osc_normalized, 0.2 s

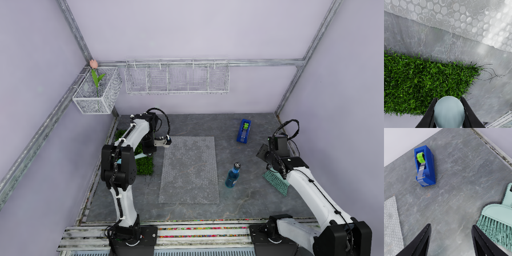R 316 -313 172, 66 -17 -73, -47 -85 -23, 57. L 367 271 104, -4 12 -99, -96 -29 1, 28. Camera -120 53 894, 64 -1 -77, -2 -100 0

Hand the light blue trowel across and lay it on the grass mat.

[-0.016, -0.155, -0.085, -0.030, 0.052, -0.094, -0.19, -0.020, 0.108, -0.074, 0.074, 0.022, -0.150, 1.00]
